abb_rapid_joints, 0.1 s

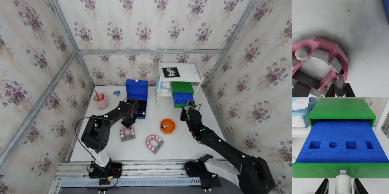R joints 25 61 32 5 26 11, 336 -229 190, 93 -6 -37, -6 -100 1, 36. L joints -26 102 70 -58 0 -79, 278 165 57, 1 0 -100, 80 -60 1, 14. Camera -119 65 882, 63 -2 -77, -1 -100 1
T_ROB_R: MoveAbsJ [24.6,60.6,31.5,4.5,26.0,10.7], vmax, fine, tool0;
T_ROB_R: g_MoveTo 35.6;
T_ROB_L: MoveAbsJ [-26.3,101.6,69.6,-58.0,0.2,-79.5], vmax, fine, tool0;
T_ROB_L: g_MoveTo 14.3;

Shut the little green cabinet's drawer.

T_ROB_R: MoveAbsJ [24.2,60.6,31.2,5.6,25.4,10.2], vmax, fine, tool0;
T_ROB_R: g_MoveTo 22.5;
T_ROB_L: MoveAbsJ [-26.4,101.8,69.7,-58.1,0.0,-79.7], vmax, fine, tool0;
T_ROB_L: g_MoveTo 8.1;
